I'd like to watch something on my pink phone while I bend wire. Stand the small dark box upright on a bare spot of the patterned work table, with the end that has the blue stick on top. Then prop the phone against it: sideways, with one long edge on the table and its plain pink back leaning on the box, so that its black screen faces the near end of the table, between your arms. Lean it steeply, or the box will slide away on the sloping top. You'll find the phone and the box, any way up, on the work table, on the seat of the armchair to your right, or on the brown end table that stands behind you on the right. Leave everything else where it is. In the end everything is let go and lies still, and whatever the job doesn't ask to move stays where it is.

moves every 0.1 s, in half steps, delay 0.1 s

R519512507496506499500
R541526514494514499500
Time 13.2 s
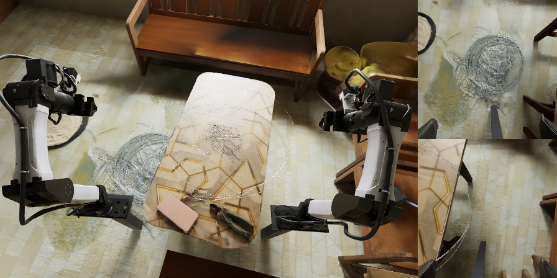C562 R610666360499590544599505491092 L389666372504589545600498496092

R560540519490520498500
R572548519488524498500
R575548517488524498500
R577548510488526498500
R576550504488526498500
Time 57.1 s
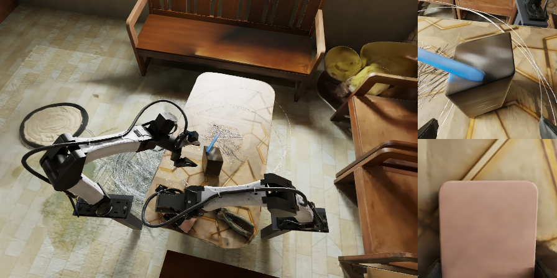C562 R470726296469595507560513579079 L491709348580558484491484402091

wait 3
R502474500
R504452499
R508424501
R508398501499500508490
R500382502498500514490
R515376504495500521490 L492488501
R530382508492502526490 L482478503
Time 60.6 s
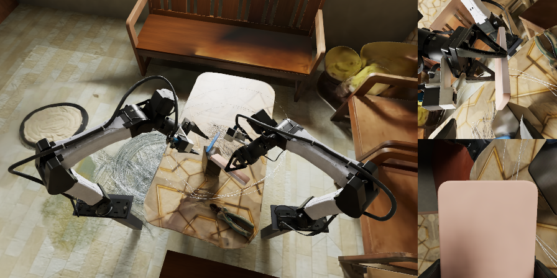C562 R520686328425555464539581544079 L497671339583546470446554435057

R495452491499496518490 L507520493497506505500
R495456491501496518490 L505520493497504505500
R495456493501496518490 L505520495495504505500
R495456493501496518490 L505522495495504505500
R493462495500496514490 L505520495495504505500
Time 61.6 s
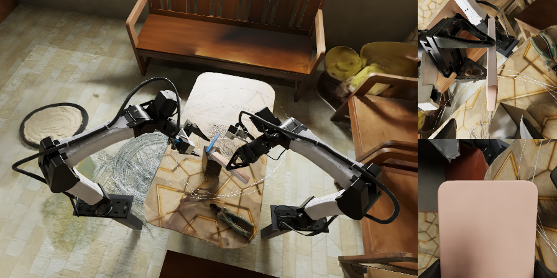C562 R519681327421548461530585544079 L498673338582547467444552436057

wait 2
L519514491502500500500
L534524483
L532528485
L525540492497494507500
L526540498497490507500
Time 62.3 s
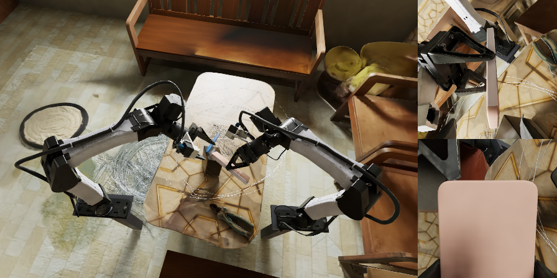C562 R519680327421548462530584544079 L503673335582545465444556440057

L526540496497492509500
L520538497495492509500
L515532504497490509500
L513528504497490507500
L513528504497492507500
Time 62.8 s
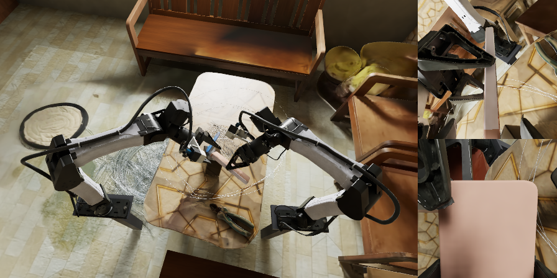C562 R519680327421548462530584544079 L508676332582545465444556439057

L512532502497492507500
L512532502497492507500
L510528502497492507500
L505526505497492509500
L501524508497492507500
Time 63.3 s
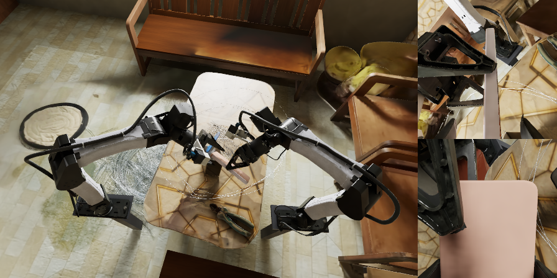C562 R519680327421548462530584544079 L511678331582545465444556439057

L501520508499494506500
L499520508499494506500
L499518508499494506500
L499516506499494504500
L499512504
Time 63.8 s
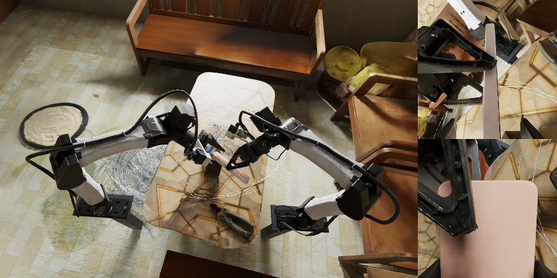C562 R519681327421549462531584544079 L511680332582547467444554438057

L498508502
hold
hold
hold
hold
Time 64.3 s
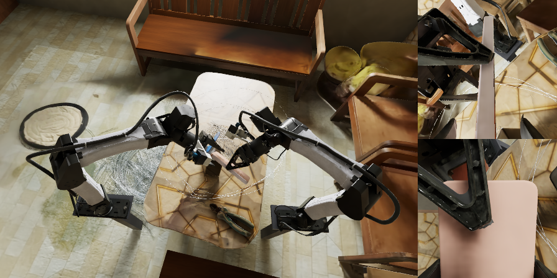C562 R519681327421549462531584544079 L511681332582548468444553437057

L500496500500500500460
L500496500500500500460
L500496500500500500466
L500496500500500500483
L500498498500502500488
